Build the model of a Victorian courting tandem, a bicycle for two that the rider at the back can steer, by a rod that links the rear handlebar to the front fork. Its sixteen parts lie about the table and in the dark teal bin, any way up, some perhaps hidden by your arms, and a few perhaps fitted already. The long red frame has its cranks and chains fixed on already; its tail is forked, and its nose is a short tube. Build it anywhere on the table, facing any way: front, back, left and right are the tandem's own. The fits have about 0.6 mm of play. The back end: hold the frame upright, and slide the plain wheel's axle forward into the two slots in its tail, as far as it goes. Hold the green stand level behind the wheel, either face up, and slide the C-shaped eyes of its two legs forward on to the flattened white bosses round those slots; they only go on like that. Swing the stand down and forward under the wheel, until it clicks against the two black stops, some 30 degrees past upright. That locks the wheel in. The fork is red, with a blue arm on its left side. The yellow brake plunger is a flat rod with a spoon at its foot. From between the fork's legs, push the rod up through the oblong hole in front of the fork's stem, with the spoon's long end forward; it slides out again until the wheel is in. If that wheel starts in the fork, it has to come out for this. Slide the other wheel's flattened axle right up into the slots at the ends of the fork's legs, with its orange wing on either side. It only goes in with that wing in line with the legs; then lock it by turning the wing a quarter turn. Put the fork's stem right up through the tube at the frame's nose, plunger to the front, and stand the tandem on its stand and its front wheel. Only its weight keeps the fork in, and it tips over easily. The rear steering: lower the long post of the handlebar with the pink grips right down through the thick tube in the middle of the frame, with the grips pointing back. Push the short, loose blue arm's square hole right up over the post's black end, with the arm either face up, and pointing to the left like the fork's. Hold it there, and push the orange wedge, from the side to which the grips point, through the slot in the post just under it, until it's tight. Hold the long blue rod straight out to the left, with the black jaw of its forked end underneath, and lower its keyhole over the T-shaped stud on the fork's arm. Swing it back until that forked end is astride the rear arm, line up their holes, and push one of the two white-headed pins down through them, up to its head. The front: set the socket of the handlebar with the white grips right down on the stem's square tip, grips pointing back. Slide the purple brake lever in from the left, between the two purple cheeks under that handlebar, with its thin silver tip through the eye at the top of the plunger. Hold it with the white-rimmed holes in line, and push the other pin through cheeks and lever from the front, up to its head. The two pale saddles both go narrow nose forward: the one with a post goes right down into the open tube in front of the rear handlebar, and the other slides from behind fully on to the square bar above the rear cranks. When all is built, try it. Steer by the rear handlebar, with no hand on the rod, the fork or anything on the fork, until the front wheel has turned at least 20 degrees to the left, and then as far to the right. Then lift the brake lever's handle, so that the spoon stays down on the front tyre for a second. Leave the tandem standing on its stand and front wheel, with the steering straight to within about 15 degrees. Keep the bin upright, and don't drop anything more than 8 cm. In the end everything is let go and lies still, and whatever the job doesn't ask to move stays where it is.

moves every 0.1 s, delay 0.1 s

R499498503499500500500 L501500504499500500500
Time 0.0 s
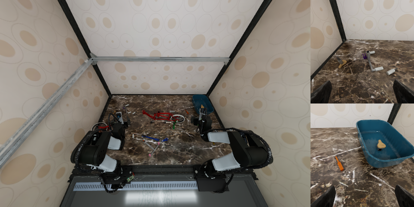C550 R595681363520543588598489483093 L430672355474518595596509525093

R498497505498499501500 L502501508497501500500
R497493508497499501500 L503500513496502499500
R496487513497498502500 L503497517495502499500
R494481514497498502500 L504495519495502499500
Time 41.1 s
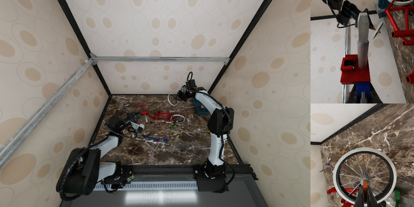C550 R546661396449575542580560490006 L477643346575497566495599510013

R541500465495496481495
R541500462494496482495
R541499461493495482495
R541499459492495482495
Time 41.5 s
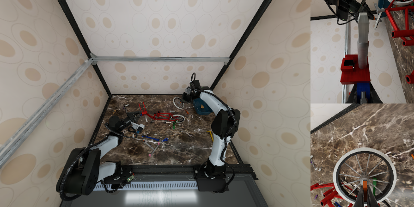C550 R560663387464586535590543488006 L477643346575497566495599510013

R539498457491494483495
R538498455490493483495
R537498453489493484495
R527497462491494488495
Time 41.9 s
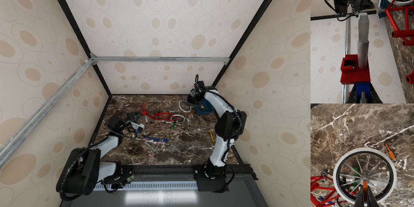C550 R570663379474592528595530489006 L477643346575497566495599510013

R526498460490494488495
R527498457489493488495
R531499451487492487495
R524497460489494490495
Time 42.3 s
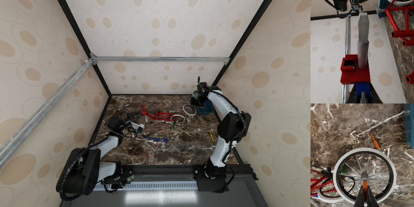C550 R579664370485597519598517492006 L477643346575497566495599510013

R524500459489493490495
R524504456487492489495
R528507449485491488495
R525518455487492490495
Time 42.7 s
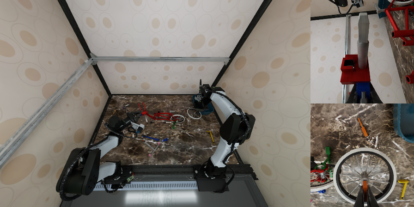C550 R586665361493599509600508497006 L477643346575497566495599510013

R519528463490493492495
R512531472492495495495
R507530483496496496495
R504524490499497498495
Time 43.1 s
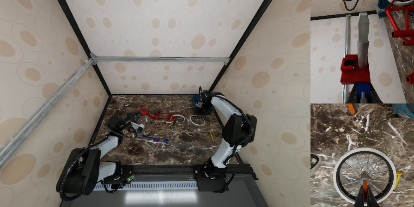C550 R590674353497600500600503500006 L477643346575497566495599510013

R503521492
R503516492
R503509492
R502508491
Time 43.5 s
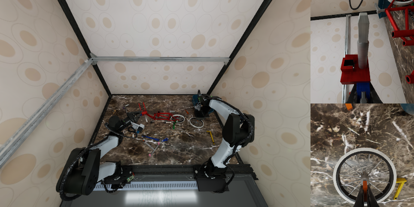C550 R590681353498600501600502502006 L477643346575497566495599510013

R502508490498499498495
R502510488496499498495
R502510487496499499495
R501510488496499499495
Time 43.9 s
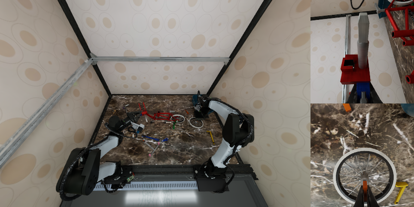C550 R591684354498600503600502502006 L477643346575497566495599510013

R501512487495499499495
R501510487495499499495
R501508487495499499495
R501507486495499499495
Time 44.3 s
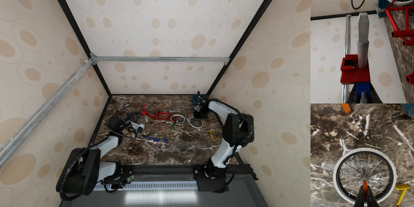C550 R591685354498600504600502502006 L477643346575497566495599510013

R501506485494499499495
R501506485494499499495
R501505485494499499495
R501505486494499499495
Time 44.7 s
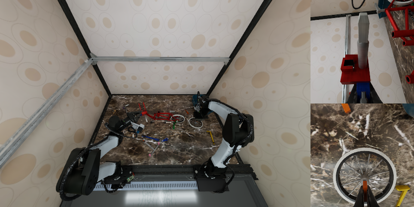C550 R591686354498600504600501502006 L477643347575497566495599510013

R501502490496499499495
R500501493
R500500496
R500500498
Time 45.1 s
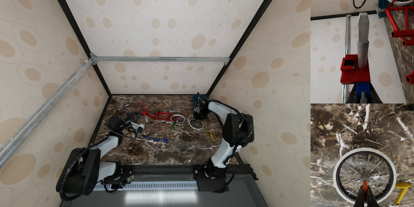C550 R591687351499600500600501503006 L477643347575497566495599510013

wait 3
R499501501
R499503501
R499505501
R500507501
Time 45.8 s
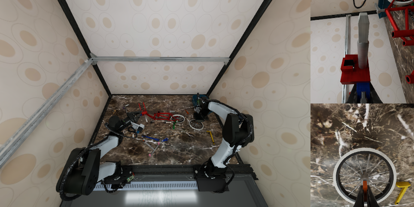C550 R591687350499600499600501503006 L477643347575497566495599510013

R500508502
R500509503
R500509504
R500510504
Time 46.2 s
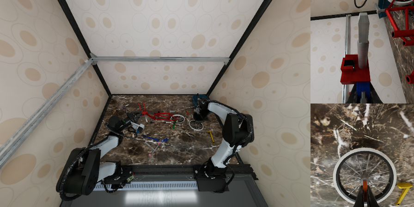C550 R591689350499600499600501503006 L477643347575497566495599510013

R500508504
R499507503
R499506503
R500506503
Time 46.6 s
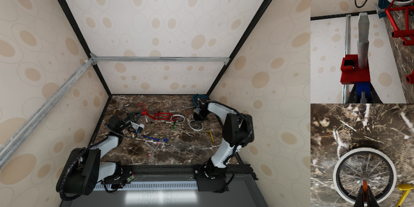C550 R591689350499600500600501503006 L477643347575497566495599510013

R500506502
R500506502
R500505502
R500504501
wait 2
